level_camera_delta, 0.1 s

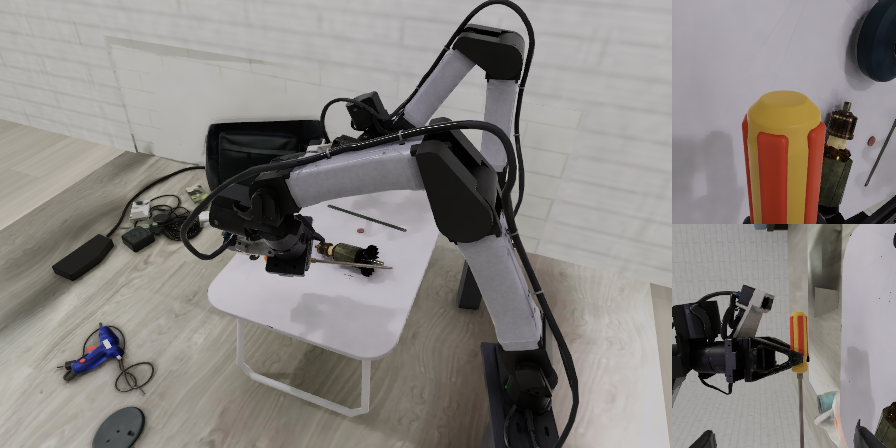R -6 536 840, -57 13 -81, 8 99 11, 66. L -64 578 642, 11 84 53, 12 -54 83, 24. Camera 679, 0 61 79, 100 0 0

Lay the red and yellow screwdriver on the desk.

R509493525496510500502 L478522487472502506476
